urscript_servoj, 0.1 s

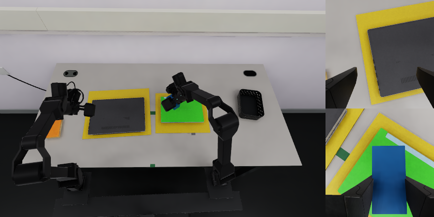R joints 21 118 78 -29 -5 -10, 418 -136 107, 33 23 -91, 55 -84 -1, 40. L joints 6 75 52 -33 11 13, 332 336 191, 51 -9 -86, -16 -99 1, 80. Camera -143 -39 1000, 50 -3 -86, -2 -100 2
servoj([0.3691, 2.0562, 1.3603, -0.4986, -0.0920, -0.1670]) # right
rq_move(127) # right
servoj([0.1047, 1.3143, 0.9001, -0.5745, 0.1865, 0.2208]) # left
rq_move(0) # left

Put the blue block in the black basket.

servoj([0.3323, 2.0182, 1.3049, -0.4767, -0.0543, -0.0619]) # right
rq_move(174) # right
